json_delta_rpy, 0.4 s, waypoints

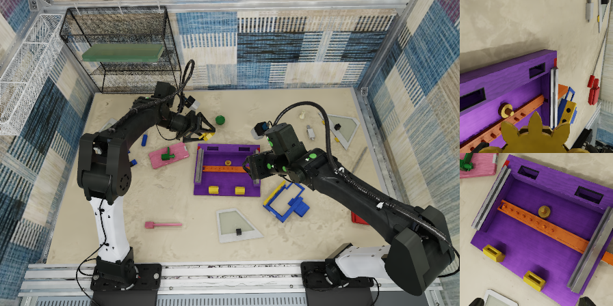R 289 -74 175, 43 48 -76, 43 -85 -30, 61. L 432 76 131, 4 -79 -61, -6 -61 79, 60. Camera -102 -11 898, 51 1 -86, -1 -100 -2

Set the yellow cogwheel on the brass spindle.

{"right": {"position": {"x": -10.9, "y": 17.5, "z": 35.0}, "rotation": {"roll": 19.7, "pitch": 4.1, "yaw": -12.4}, "grip": 0.67}, "left": {"position": {"x": -44.6, "y": -27.5, "z": 31.3}, "rotation": {"roll": -4.2, "pitch": 22.0, "yaw": 7.6}, "grip": 0.20}}
